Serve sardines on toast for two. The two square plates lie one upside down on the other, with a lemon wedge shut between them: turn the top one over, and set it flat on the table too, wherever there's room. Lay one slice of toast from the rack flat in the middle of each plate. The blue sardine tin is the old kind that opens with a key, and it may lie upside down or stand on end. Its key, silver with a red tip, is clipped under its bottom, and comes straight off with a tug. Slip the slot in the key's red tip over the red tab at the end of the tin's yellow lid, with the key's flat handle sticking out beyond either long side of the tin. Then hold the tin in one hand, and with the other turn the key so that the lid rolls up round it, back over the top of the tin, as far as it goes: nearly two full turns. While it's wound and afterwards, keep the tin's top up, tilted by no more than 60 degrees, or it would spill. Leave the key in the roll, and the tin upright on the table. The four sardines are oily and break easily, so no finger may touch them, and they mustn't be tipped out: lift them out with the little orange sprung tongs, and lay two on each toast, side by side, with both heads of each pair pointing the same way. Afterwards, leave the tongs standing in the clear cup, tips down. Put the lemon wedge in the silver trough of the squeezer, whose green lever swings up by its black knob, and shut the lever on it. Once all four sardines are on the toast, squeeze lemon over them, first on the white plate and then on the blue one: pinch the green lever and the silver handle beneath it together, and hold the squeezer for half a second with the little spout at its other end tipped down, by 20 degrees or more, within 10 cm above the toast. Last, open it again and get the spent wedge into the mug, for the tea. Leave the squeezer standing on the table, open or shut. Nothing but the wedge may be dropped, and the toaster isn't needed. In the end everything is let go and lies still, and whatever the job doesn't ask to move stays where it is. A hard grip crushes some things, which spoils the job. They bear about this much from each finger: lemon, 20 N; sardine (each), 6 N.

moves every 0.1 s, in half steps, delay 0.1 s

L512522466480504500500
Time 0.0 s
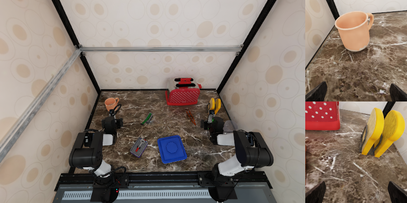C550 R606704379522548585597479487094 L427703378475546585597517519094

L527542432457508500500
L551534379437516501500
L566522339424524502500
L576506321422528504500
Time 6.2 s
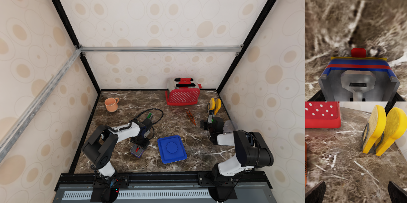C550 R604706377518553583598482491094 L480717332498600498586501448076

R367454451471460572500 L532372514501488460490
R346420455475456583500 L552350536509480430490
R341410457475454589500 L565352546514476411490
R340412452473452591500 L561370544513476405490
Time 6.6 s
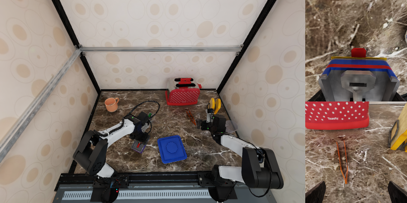C550 R585694373482559579598515511094 L484700337523597505588481457076

R342410451475452591500 L561376544514478403490
R343404447474450589500 L563374546518480400490
R345398445474450589500 L564364550523480398490
R351380450482448586500 L561348556529480396490
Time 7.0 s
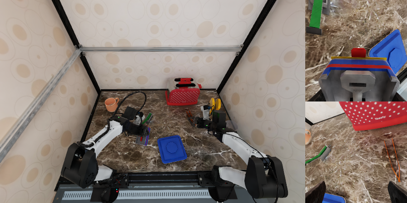C550 R563682367442551564579556526094 L488688344559578518579447469076

R352366454490448586500 L560334560536480395490
R357360458494450586500 L557322557540480393490
R361358460496452587500 L553308553542480392490
R381384462489458579500 L544300549543476388490
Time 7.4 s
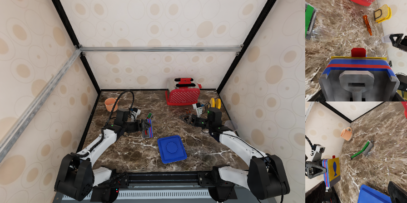C550 R541667360414525544542584535094 L493677351582545537555420475076

R397410461483464570500 L532288547543472386490
R430442469476474551500 L532298547538470383490
R451460477477482536500 L536310547528468379490
R476468485486490522500 L556366563515476399490
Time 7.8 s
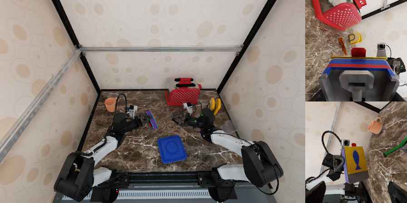C550 R527661356404505528513596526094 L498664357586509551525406476076

R487478492494494513500 L567410577505482420490
R495484495499498508500 L554422569509488441490
R497488495 L532406557520490459490
R497492495 L512380533530492467490
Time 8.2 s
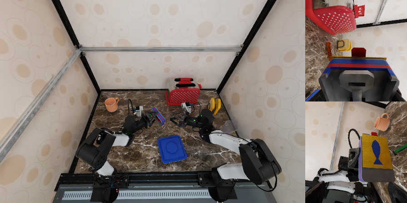C550 R526659356404502527508597523094 L507669367582498557505401489076

R497494495 L507386516533496474490
R496496497 L507408505526498478490
R498496498 L508424503523498484490
L508428503521498486490
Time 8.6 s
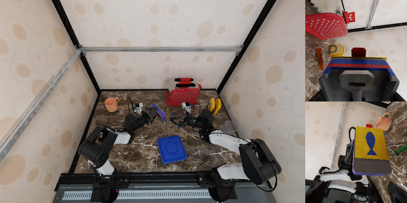C550 R526658355404500527507597524094 L507663369581490558500401484076

L508430503521498486490
L506436503521500488490
L500452502516500491490
L498474500509500494490
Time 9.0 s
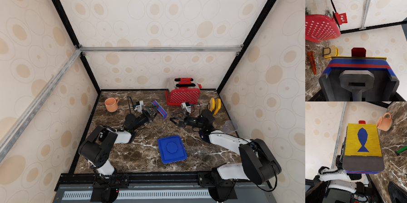C550 R526658355404500527507597524094 L509656369580482557495403476076

L498492500
hold
L500504502
L500506502
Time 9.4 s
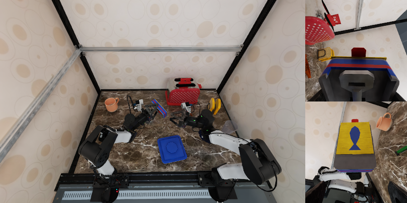C550 R526658355404500527507597524094 L508654369580479556493404474076

L500508502
L500508502
L500506502
L500506502
L500504502
L500504500
L500504500
R480500507502498498500 L500504500
R465500512 L500504500
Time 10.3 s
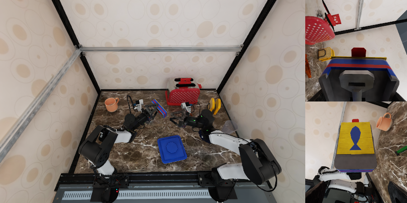C550 R525658355403500526507597524094 L508654369580479556493404474076

R458498517
R462488528
R470482529506504501500
R475482528506504501500
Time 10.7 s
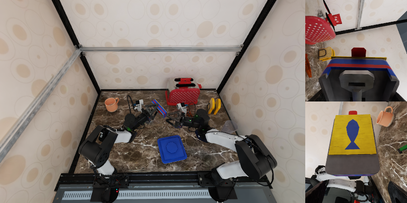C550 R519660355403502522507597523094 L508655369580480556493403475076

R479486527506504501500
R481488525506506501500
R482486523506506501500
R482484521506504501500
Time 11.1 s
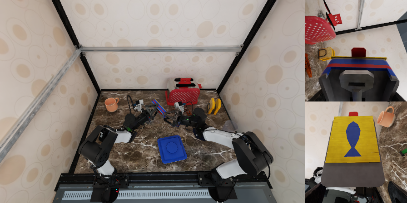C550 R516660356403502522507597523094 L508655369580480556493403475076

R486482522506504501500
R488484522506504501500
R492488519504504501500
R493490517
